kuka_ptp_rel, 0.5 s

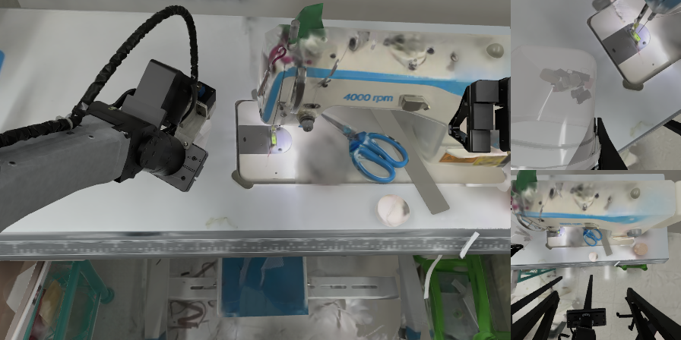R joints -13 78 99 -84 -6 -12, 277 -300 320, 46 -1 -89, -1 -100 0, 93. L joints -27 107 68 -22 2 5, 389 42 65, 41 -25 -88, -54 -84 -1, 4. Camera 5 2 691, 51 -10 -86, -4 -100 9

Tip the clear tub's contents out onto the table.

L: PTP_REL {A1 -2.26, A2 1.09, A3 -11.66, A4 24.39, A5 -3.06, A6 -3.06}
L: GRIP(0.0)
